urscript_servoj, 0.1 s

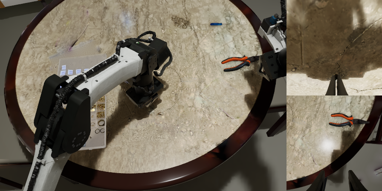R joints 0 102 88 -53 -8 -18, 420 -287 168, 39 14 -91, 34 -94 0, 40. L joints -33 140 119 -69 1 -76, 391 52 23, -3 -1 -100, 68 -73 -1, 3. Camera 10 -17 727, 50 10 -86, 5 -99 -9
servoj([-0.0023, 1.7782, 1.5273, -0.9191, -0.1412, -0.3212]) # right
rq_move(146) # right
servoj([-0.5805, 2.4514, 2.0707, -1.2085, 0.0149, -1.3297]) # left
rq_move(247) # left

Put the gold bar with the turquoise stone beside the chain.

servoj([-0.5811, 2.4589, 2.0564, -1.1907, 0.0092, -1.3306]) # left
rq_move(210) # left
